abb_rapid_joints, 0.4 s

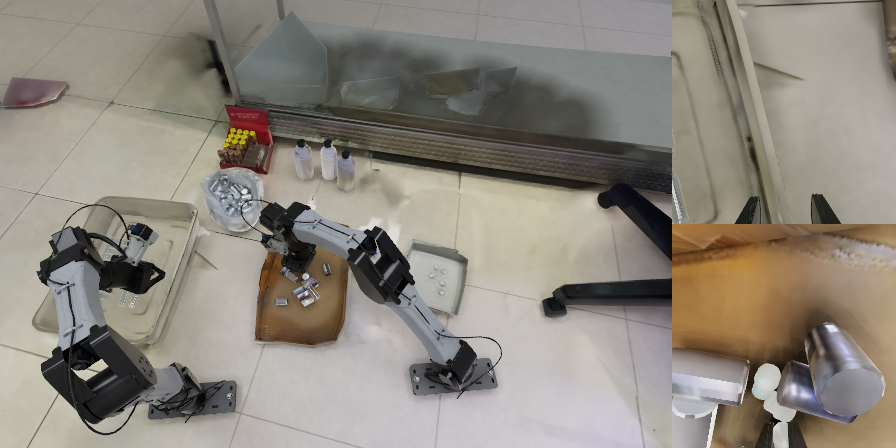R joints 47 141 120 -68 0 -15, 325 39 17, 0 1 -100, 89 -46 0, 9. L joints 32 79 65 -65 28 52, 266 380 165, 38 -32 -87, -42 -89 14, 29. Camera -143 -40 989, 52 -2 -85, -8 -100 -2
T_ROB_R: MoveAbsJ [47.0,141.0,120.0,-68.5,-0.3,-15.4], vmax, fine, tool0;
T_ROB_R: g_MoveTo 9.2;
T_ROB_L: MoveAbsJ [31.6,79.5,64.8,-65.0,28.4,52.3], vmax, fine, tool0;
T_ROB_L: g_MoveTo 29.1;

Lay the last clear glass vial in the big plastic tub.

T_ROB_R: MoveAbsJ [46.7,138.4,128.1,-79.8,-0.3,-15.8], vmax, fine, tool0;
T_ROB_R: g_MoveTo 3.4;
T_ROB_L: g_MoveTo 28.9;
